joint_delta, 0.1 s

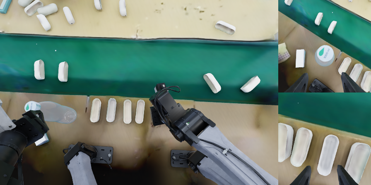R joints 43 68 48 -49 4 29, 195 -61 99, 29 19 -94, 25 -96 -12, 47. L joints 50 44 77 -85 12 11, 123 327 291, 54 33 -77, 56 -83 3, 59. Camera 103 16 702, 27 1 -96, 5 -100 0

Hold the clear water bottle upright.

R559468430738431427517 L605494473526630662501
